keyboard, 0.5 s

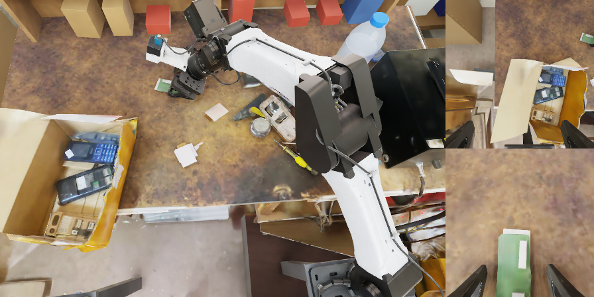R -95 567 400, -63 77 11, 17 0 99, 66. L -392 287 147, -5 89 45, 99 0 11, 95. Camera 590, 4 93 37, 100 -4 0

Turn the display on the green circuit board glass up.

R> d1 f12 s2 k1 l1 x1
